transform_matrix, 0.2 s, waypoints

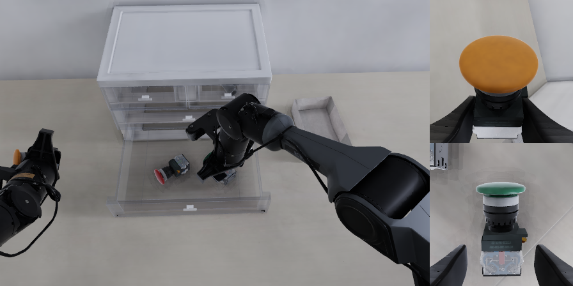R 376 -1 54, 10 8 -99, 65 -76 1, 55. L 355 356 138, 77 20 -61, 64 -30 71, 36. Camera 12 32 697, 56 -1 -83, -2 -100 0
right matrix: 0.754 0.649 0.102 0.376 0.644 -0.761 0.075 -0.001 0.126 0.008 -0.992 0.054; gripper: 0.055
left matrix: 0.041 0.639 0.768 0.355 0.933 -0.300 0.200 0.356 0.358 0.709 -0.608 0.138; gripper: 0.036

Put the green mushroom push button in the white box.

right matrix: 0.747 0.656 0.107 0.378 0.651 -0.755 0.078 -0.001 0.132 0.011 -0.991 0.046; gripper: 0.056
left matrix: 0.044 0.637 0.770 0.354 0.929 -0.309 0.202 0.356 0.366 0.706 -0.606 0.138; gripper: 0.029
